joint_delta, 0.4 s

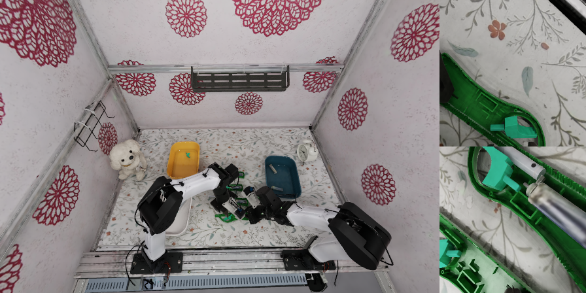R joints 41 81 25 4 -22 20, 187 -62 15, 19 63 -75, 52 -71 -47, 0. L joints -47 108 79 -61 24 93, 177 12 59, -32 -26 -91, -65 76 1, 22. Camera -121 56 880, 64 -1 -77, -2 -100 0

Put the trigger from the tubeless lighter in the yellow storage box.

R497507499502497503500 L486511469550496485501
